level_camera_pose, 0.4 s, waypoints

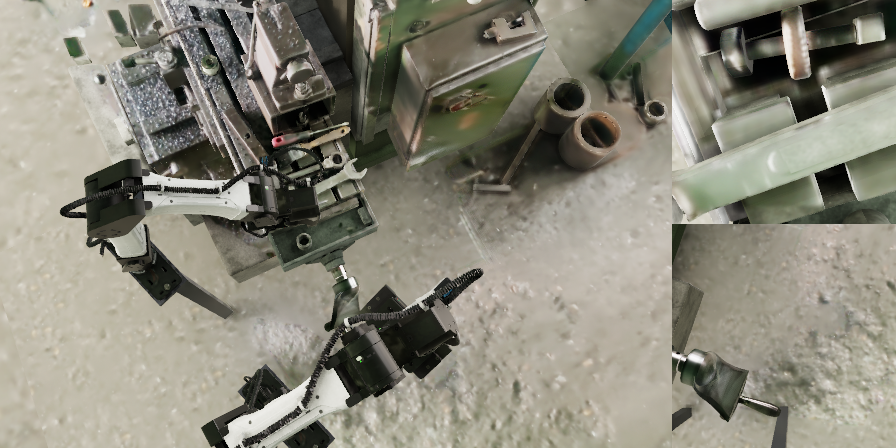R 122 985 95, 32 89 33, 70 2 -71, 94. L -133 1233 353, 0 97 25, 99 -2 11, 56. Camera 1290, 0 97 26, 100 0 0
R531746274532589533570502429094 L467808338500597525599498511056

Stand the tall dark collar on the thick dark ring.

L480812325492596526597502523055
